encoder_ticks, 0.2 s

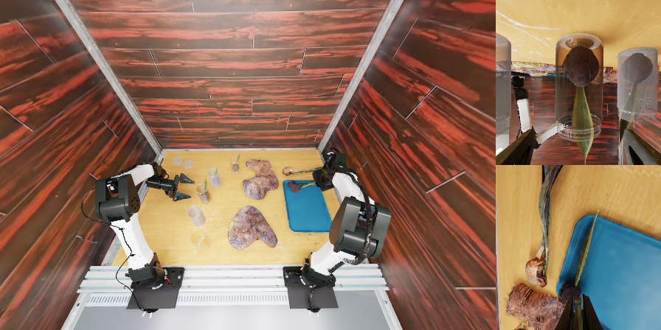R joints -20 98 72 -37 -9 55, 399 -423 122, 48 -1 -88, -84 -31 -45, 9. L joints 12 124 88 -78 63 -63, 363 233 108, 0 -91 -42, 100 1 -1, 82. Camera -46 -66 797, 64 0 -77, -1 -100 -1
1820,3163,2873,1626,1940,2670,9,2184,3462,3047,1164,2760,1326,82

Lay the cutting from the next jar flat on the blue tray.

1785,3248,2908,1565,1897,2770,0,2184,3462,3047,1164,2760,1326,83
